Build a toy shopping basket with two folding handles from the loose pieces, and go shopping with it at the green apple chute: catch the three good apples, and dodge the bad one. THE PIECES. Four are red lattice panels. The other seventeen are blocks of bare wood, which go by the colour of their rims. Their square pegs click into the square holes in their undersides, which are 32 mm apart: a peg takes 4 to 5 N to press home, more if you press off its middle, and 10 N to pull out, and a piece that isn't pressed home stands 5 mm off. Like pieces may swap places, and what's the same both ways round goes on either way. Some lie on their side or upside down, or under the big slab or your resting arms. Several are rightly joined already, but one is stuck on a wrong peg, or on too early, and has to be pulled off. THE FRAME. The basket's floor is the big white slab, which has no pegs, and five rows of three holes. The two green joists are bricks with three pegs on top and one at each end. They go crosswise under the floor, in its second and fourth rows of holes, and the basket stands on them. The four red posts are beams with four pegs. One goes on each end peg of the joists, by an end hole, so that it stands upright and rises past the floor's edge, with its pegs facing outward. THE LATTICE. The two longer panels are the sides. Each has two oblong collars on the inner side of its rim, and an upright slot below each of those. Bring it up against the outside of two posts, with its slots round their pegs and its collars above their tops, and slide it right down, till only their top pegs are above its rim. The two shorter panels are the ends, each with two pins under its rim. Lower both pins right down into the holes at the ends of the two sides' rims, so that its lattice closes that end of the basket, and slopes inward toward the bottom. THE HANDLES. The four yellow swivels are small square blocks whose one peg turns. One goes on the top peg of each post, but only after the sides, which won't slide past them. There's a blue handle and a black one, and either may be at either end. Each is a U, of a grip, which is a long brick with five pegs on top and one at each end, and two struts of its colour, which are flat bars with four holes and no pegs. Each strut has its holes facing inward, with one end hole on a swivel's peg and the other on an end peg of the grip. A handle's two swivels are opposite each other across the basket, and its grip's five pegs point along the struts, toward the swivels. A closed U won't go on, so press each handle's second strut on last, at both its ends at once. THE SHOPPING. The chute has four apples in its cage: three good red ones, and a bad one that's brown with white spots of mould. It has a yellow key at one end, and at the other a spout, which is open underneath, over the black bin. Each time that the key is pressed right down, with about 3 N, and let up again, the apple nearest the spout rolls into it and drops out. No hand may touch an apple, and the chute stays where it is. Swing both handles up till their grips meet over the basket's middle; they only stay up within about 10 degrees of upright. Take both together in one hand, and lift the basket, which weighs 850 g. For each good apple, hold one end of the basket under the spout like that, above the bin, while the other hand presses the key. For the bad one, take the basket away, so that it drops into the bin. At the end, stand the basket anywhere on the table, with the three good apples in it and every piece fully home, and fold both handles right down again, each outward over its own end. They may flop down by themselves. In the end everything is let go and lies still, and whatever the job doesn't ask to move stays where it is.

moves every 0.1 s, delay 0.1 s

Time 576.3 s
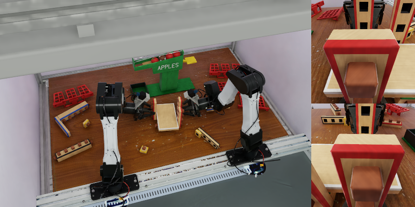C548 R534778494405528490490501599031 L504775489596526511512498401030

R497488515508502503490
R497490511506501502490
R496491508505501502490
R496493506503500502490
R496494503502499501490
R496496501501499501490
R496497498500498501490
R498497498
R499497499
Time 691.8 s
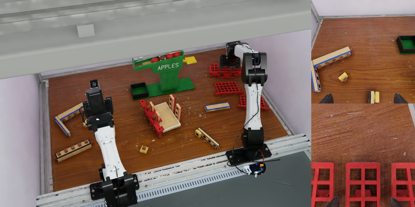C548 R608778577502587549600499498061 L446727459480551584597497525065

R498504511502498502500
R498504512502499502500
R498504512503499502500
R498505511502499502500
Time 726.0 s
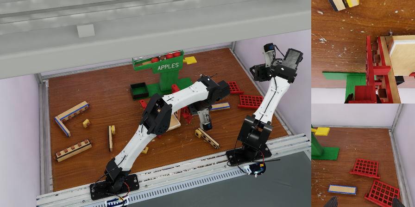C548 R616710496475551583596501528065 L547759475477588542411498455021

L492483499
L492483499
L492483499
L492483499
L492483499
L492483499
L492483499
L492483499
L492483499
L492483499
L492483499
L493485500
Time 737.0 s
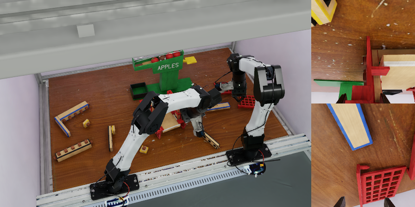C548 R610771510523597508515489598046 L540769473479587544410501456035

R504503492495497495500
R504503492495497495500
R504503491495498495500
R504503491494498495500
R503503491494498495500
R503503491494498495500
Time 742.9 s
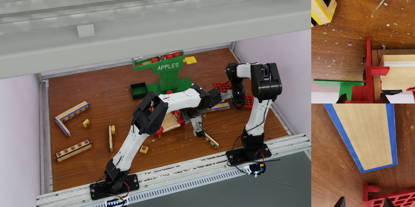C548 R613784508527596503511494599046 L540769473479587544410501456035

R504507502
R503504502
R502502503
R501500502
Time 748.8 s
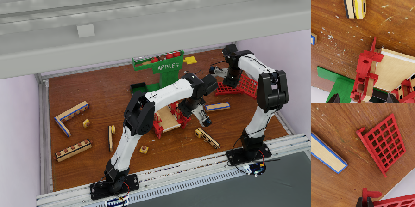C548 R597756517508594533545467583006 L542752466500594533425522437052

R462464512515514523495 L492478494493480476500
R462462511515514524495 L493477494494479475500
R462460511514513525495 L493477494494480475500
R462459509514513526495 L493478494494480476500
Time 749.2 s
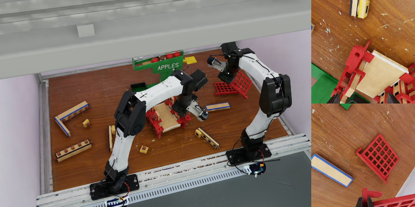C548 R588746518496590544561467572006 L536749465510596526444527422052

R462458508513512527495 L494478495494480476500
R461457506512511528495 L495478495493479476500
R460455506511510529495 L495479495493479476500
R460454505510509530495 L495478495493479476500
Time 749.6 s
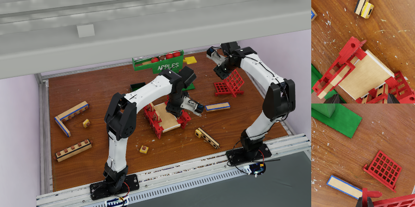C548 R579735517483583553575476561006 L531746463520595522467528410052

R460452503510508530495 L495477495493480477500
R461451501509508531495 L496476497493480477500
R461450500508507532495 L497476497494480476500
R470461503507505525495 L501480498496486481500
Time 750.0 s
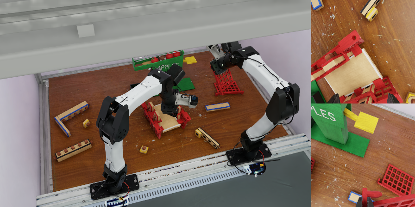C548 R570725515468574560584492554006 L526744462531593519491523403052

R470460502506504525495 L502478499496486481500
R467458500506503526495 L502476501496485480500
R471462501506502522495 L502479501497488483500
R469456499506502524495 L500476501497487482500
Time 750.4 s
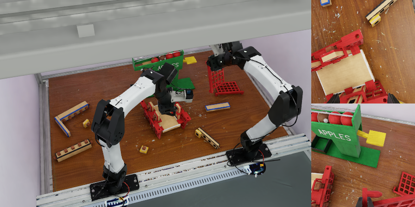C548 R564717513458566562586508550006 L524741461539590518510516402052

R468453498505502527495 L501474502497486481500
R472459500505501523495 L501477502498489483500
R470457498504500525495 L501473504498487482500
R467453496504500527495 L501470505497486481500
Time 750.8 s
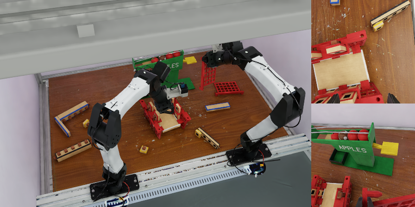C548 R558710511448557564585523548006 L522738462546587519525508404052

R471459497504499523495 L502473505499489483500
R468456497504499524495 L502469508499488482500
R467454497503499526495 L502464510498486480500
R464455497503498525495 L501455518499484479500
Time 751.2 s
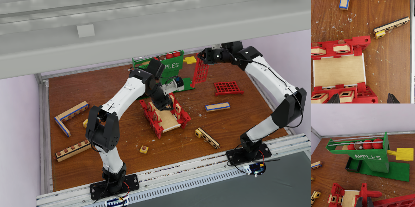C548 R551703508440549563580538547006 L520734463552582522539499408052

R465459499502498524495 L501446524500483478500
R472467503502499519495 L505447521503487480500
R475473505502499515495 L507449524504490483500
R477477506503499513495 L508453526504491485500
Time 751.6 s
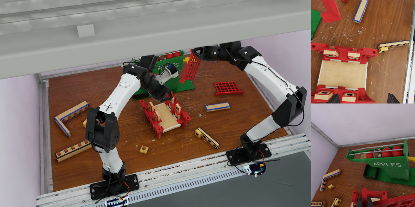C548 R544696506432540562572551547006 L519724469559575529554490416052

R477478505503499513495 L507449532505491486500
R480479504504499511495 L505460523504493489500
R484481505504499509495 L506461523505495490500
R487482505505499508495 L507463523506496492500
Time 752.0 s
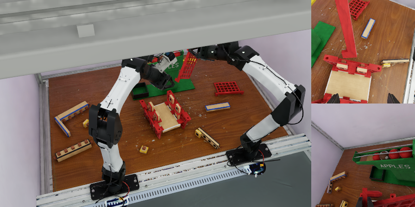C548 R541695506430537561569556546006 L520714478563569536560486421052

R488483505505499507495 L507460527507496492500
R489483505505499507495 L505467520506496493500
R489484505505499507495 L503471517506497495500
R489484505505499507495 L503474515506497496500
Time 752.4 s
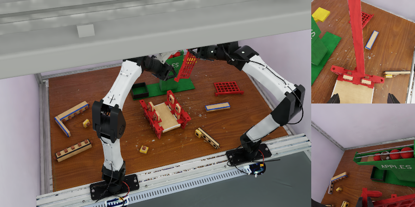C548 R541695506430537561569556546006 L522707484564565541563486423052

R489484505505499507495 L503474517506498496500
R489484505505499506495 L502476515506497497500
R489485505505499506495 L500480512506498497500
R489485505505499506495 L500481511506498498500
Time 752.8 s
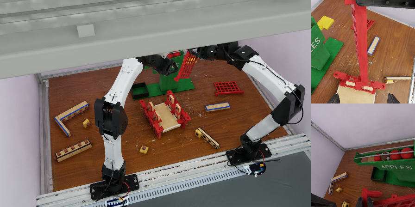C548 R541694506429537561569556546006 L523703488565563543564486424052

R489485505505499506495 L500481511506498498500
R489485505505499506495 L501480512506498498500
R489485505505499506495 L500481511506498498500
R491485504504499506495 L500481511506498498500
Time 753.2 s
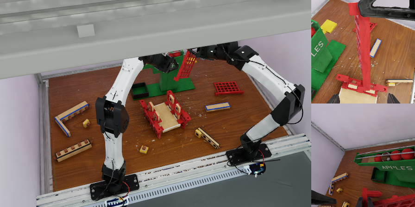C548 R540694507429536561568557546006 L523701490564562544564487424052

R493486503504500505495 L500483508506498498500
R496488502503500504495 L500485507505498498500
R497491501503500503495 L499486505505499498500
R498493502502500503495 L500486505505499498500
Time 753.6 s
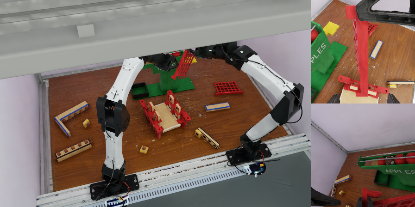C548 R538692507428533561566558548006 L523700492564562545565488425052

R498494501502500502495 L500486505505499497500
R498494501 L500486505505499497500
R498495501 L500486505505499497500
R498495501 L500486505505499498500
R498495501 L500486505505499498500
R498495501 L500486505505499498500
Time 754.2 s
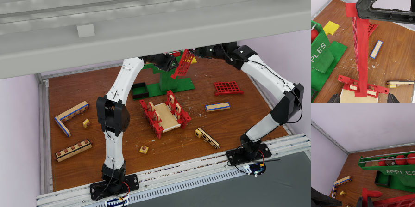C548 R538692507428532561566558548005 L523700492564562545565488425052

R498495501 L500488505505499498500
R498495501 L500489505505499498500
R498495501 L500489505505499498500
R499495501 L500489505505499498500
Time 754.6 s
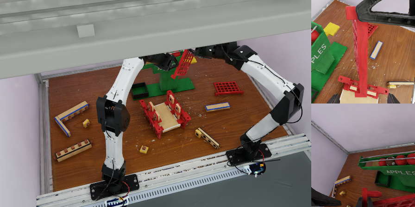C548 R538692507428532561566558548005 L523700492564562546565488425052

R499496501 L500489505505500498500
R500497501 L500489504505500498500
L500490504504500498500
L500491503504500499500
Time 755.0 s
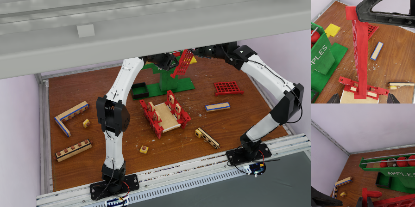C548 R538691507427531561565558549005 L523699492564561546565488425052

L500491503504500499500
L500491502504500499500
L500491503504500499500
L500491503503500499500
L500491502504500499500
L500491502504500499500
L500492502503500499500
L500492502503500499500
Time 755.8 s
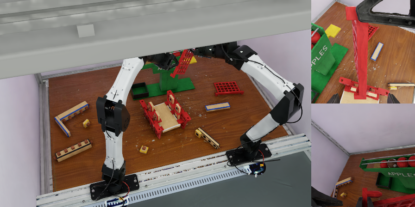C548 R538690507427530561565558549005 L523699492564561547565488425052

L503495505503500499500
L507498507504500498500
L512503511504500498500
L516508514504500498500
L514504512504500498500
L515504511504500498500
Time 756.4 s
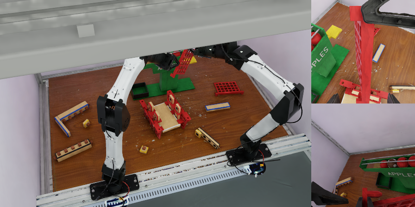C548 R538690507427530561565558549005 L525701495564560548566489426052

L514503511504500498500
L514504510504500498500
L512502508503501499500
L512502507503501499500
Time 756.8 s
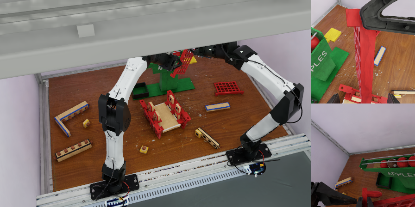C548 R538690507427530561565558549005 L528703497565559549566489426052

L511502507503501499500
L512501507504501498500
L512502507503501498500
L511503507
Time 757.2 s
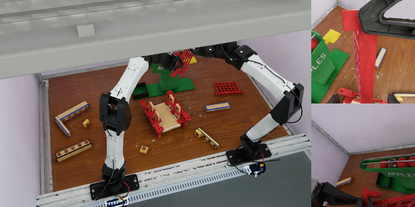C548 R538690507427530561565558549005 L529705498565558549566490425052

L510500505
L508499503
L507499502
L506500502
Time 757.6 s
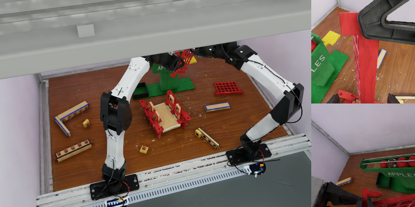C548 R538690507427530561565558549005 L530705499565557550566490425052

L506500502
L505500502
L504499502
L503500502
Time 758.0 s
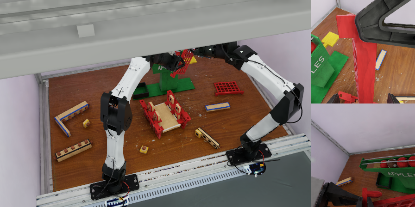C548 R538690507427530561565558549005 L531705499566557550566490425052

L503499501
L503499501
L503499501
L503499501
L503499501
L503499501
L503499501
L503500501
L503500501
L503500500
L503500500
L502500500
L502500500
L502500501
L502500501
L502500500
L502500500
L502500501501500500460
L502500501501500500460
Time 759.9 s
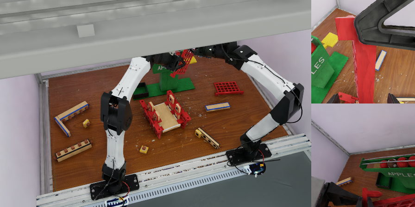C548 R538690507427530561565558549005 L531705499566557550565490425043

L502499500501500500467
L501499501501500500487
L500500501501500500488
L500499501501499500489
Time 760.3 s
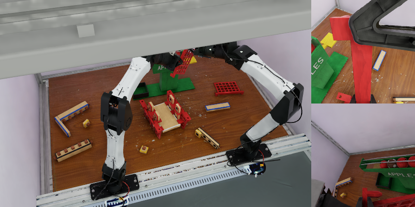C548 R538690507427530562565558549005 L532705499566556550565490425012

L500500501501499500489
hold
hold
hold
hold
